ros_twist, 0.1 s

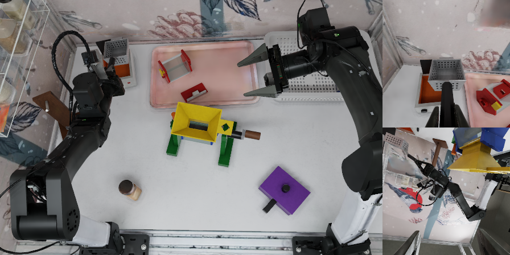R 371 -69 316, -11 95 -28, -93 -20 -32, 70. L 487 323 208, 95 6 -31, 9 -99 8, 17. Camera -11 7 905, 40 8 -91, 2 -100 -8

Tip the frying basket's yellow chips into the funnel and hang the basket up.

right_twist: {linear: {x: 0.000, y: 0.000, z: 0.000}, angular: {x: 0.00, y: 0.00, z: 0.00}}
right_gripper: {position: 0.070}
left_twist: {linear: {x: 0.015, y: 0.014, z: -0.029}, angular: {x: 0.08, y: -0.03, z: 0.07}}
left_gripper: {position: 0.000}
